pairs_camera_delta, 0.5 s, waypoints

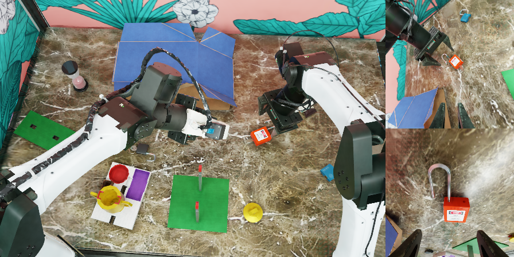R 204 -14 890, -23 47 85, 39 85 -36, 66. L 41 -13 759, 76 10 64, -23 96 13, 16. Camera 873, -2 -42 -91

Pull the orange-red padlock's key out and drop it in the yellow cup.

R: position x=-10 y=+37 z=+44 rotation rx=-1.4 ry=+0.4 rz=+0.4 grip=-1 | L: position x=+0 y=+0 z=+0 grip=+1
